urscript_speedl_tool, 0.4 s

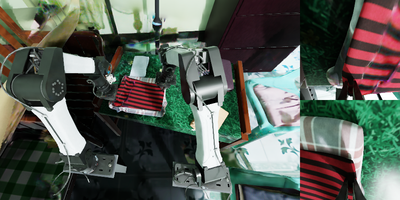R 38 628 425, -15 99 1, 98 15 -11, 9. L -230 637 369, 15 99 -5, 99 -15 -1, 9. Camera 686, -5 87 49, 100 5 0

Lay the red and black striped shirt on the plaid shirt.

speedl(in_tool([0.003, -0.003, -0.001, 0.00, 0.00, 0.00]), a=5) # right
rq_move(255) # right
speedl(in_tool([-0.001, 0.000, 0.002, -0.01, -0.01, 0.00]), a=5) # left
rq_move(255) # left
